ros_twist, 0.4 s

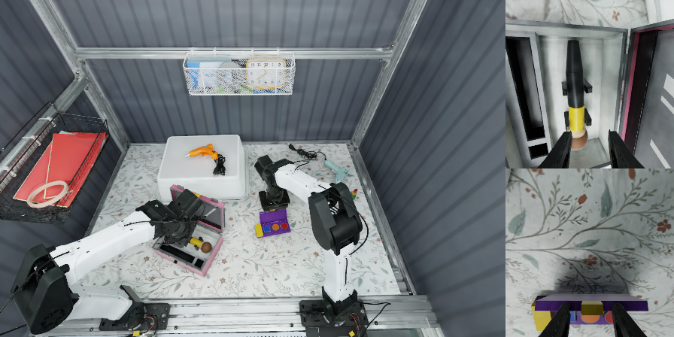R 338 -138 61, 5 0 -100, 18 -98 1, 38. L 230 161 100, 31 1 -95, 87 -40 29, 34. Camera -133 -60 867, 64 0 -77, -2 -100 -1

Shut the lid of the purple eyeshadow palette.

right_twist: {linear: {x: 0.000, y: 0.000, z: 0.002}, angular: {x: 0.00, y: 0.00, z: 0.00}}
right_gripper: {position: 0.039}
left_twist: {linear: {x: 0.000, y: 0.000, z: 0.000}, angular: {x: 0.00, y: 0.00, z: 0.00}}
left_gripper: {position: 0.033}
